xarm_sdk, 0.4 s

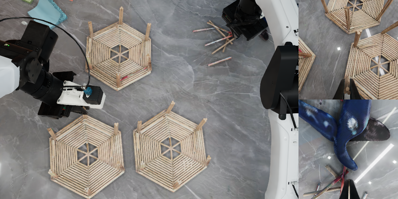R 502 -293 26, 3 -5 -100, -83 -55 0, 4. L 274 102 79, -14 -57 -81, -96 26 -2, 10. Camera 0 2 875, 35 -6 -94, -2 -100 5
right.set_servo_cartesian([501.7, -293.3, 26.5, 179.9, -3.3, -56.3])
right.set_gripper_position(33)
left.set_servo_cartesian([274.1, 102.1, 79.4, -178.5, -36.0, -106.1])
left.set_gripper_position(87)

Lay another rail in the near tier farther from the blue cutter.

right.set_servo_cartesian([503.3, -298.4, 86.4, 184.4, -5.4, -56.7])
right.set_gripper_position(5)
left.set_gripper_position(61)
